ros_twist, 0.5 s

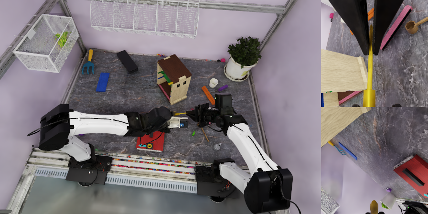R 243 -145 157, 36 72 -59, -75 -15 -64, 4. L 213 -72 168, 60 -56 -57, -74 -14 -66, 28. Camera -160 -30 888, 50 3 -87, 10 -100 2

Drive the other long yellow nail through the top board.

right_twist: {linear: {x: 0.000, y: 0.000, z: 0.000}, angular: {x: 0.00, y: 0.00, z: 0.00}}
right_gripper: {position: 0.000}
left_twist: {linear: {x: -0.001, y: 0.001, z: -0.001}, angular: {x: 0.00, y: 0.00, z: 0.00}}
left_gripper: {position: 0.029}
